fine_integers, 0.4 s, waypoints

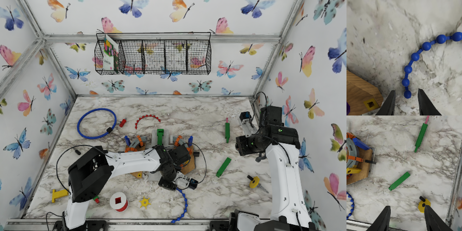R 255 -332 233, 42 8 -91, 19 -98 0, 51. L 169 -65 37, -11 -22 -97, -92 39 2, 33. Camera -122 -60 883, 63 0 -78, 0 -100 0
25459,-33161,23307,-30138,-2871,-6695,5067,16948,-6499,3726,16087,-24337,1822,3301

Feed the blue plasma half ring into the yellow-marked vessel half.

25455,-33196,23301,-30160,-2866,-6691,5140,16637,-7130,1783,16027,-24266,1828,3256
